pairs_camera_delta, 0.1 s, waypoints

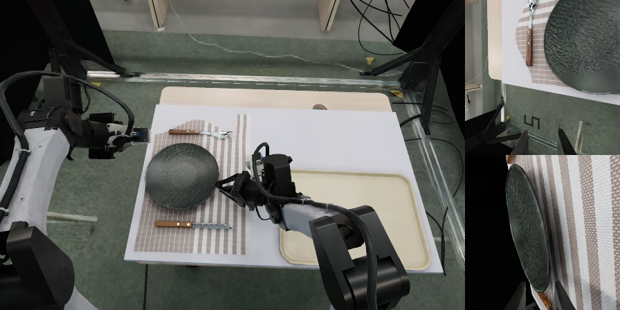R -28 87 810, -83 -6 55, 42 58 70, 25. L -260 -41 738, 33 2 94, 0 100 -3, 25. Camera 798, 1 -48 -88

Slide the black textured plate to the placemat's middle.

R: position x=-22 y=-1 z=+19 rotation rx=-0.9 ry=+0.9 rz=+0.9 grip=-1 | L: position x=-1 y=-1 z=+1 rotation rx=+0.3 ry=-0.3 rz=+0.0 grip=-1
